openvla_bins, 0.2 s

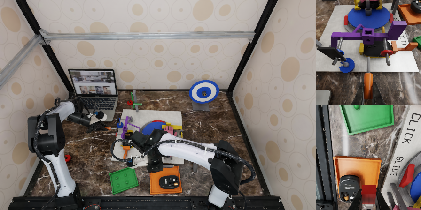R -20 284 774, -3 66 75, -12 -75 65, 20. L -285 126 919, 79 41 47, -4 79 -61, 12. Camera 879, 0 -65 -76

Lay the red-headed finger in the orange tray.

128 141 143 128 128 128 0 128 128 128 128 128 128 0
